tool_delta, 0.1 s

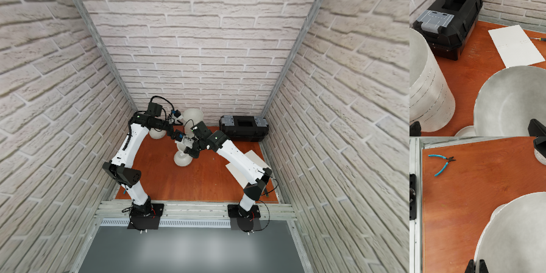R -101 560 353, -70 71 12, 17 0 99, 4. L -131 521 489, 81 54 23, 29 -2 -96, 93. Camera 877, 1 77 64, 100 -1 0

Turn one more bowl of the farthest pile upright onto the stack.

R504502500499502500496 L503501499500501501500
